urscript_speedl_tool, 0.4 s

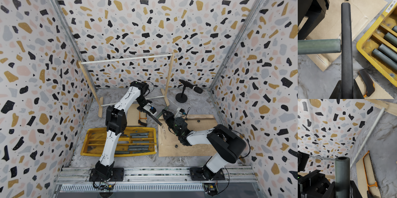R 119 727 488, -43 13 89, 30 95 1, 19. L 17 742 477, 45 84 -29, -72 15 -68, 14. Camera 894, 1 77 64, 100 -1 0

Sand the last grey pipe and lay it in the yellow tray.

speedl(in_tool([0.004, -0.001, 0.001, -0.01, 0.02, 0.00]), a=5) # right
rq_move(255) # right
speedl(in_tool([0.040, -0.006, 0.027, -0.06, 0.02, 0.09]), a=5) # left
rq_move(255) # left
